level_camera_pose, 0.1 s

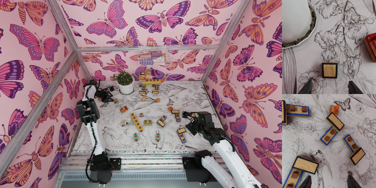R 316 762 344, -14 78 61, 73 -34 59, 49. L -267 832 612, 63 75 21, 30 2 -95, 48. Camera 908, -1 79 62, 100 2 0
R579691336486578561573466559049 L433708403563575521530502405048

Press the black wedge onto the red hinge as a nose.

R581690334488576564575464556050 L434711403567572520528500404050
